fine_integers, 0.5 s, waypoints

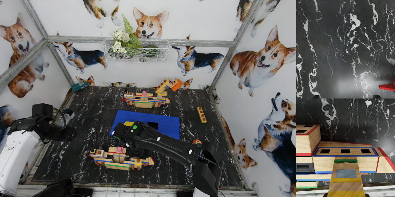R 163 -16 127, 0 0 -100, -7 -100 0, 33. L 249 342 167, 37 -6 -93, -15 -99 0, 53. Camera -49 -51 803, 65 0 -76, 2 -100 2
16348,-1587,12731,-31391,1141,76,3294,24851,34224,16686,30451,-2357,5879,5303

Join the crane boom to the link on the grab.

16610,-1677,15731,-31344,1138,53,5368,24859,34216,16690,30443,-2366,5884,5380
